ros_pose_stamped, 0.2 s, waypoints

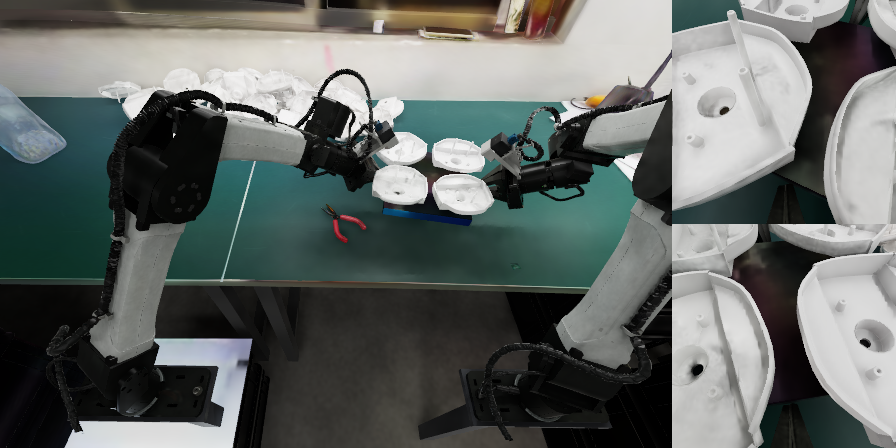R 394 -299 83, 27 78 -56, 95 -33 1, 0. L 432 -94 83, 21 -80 -56, -97 -25 -1, 0. Camera -86 3 563, 62 1 -79, 1 -100 0
right_pose: {position: {x: 0.3937, y: -0.2990, z: 0.0830}, orientation: {x: -0.719, y: -0.515, z: -0.382, w: 0.268}}
right_gripper: {position: 0.0000}
left_pose: {position: {x: 0.4319, y: -0.0938, z: 0.0830}, orientation: {x: 0.697, y: -0.543, z: 0.372, w: 0.285}}
left_gripper: {position: 0.0000}

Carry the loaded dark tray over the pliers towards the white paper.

right_pose: {position: {x: 0.3742, y: -0.3057, z: 0.0889}, orientation: {x: -0.714, y: -0.478, z: -0.379, w: 0.344}}
left_pose: {position: {x: 0.4370, y: -0.1497, z: 0.1059}, orientation: {x: 0.657, y: -0.553, z: 0.418, w: 0.294}}
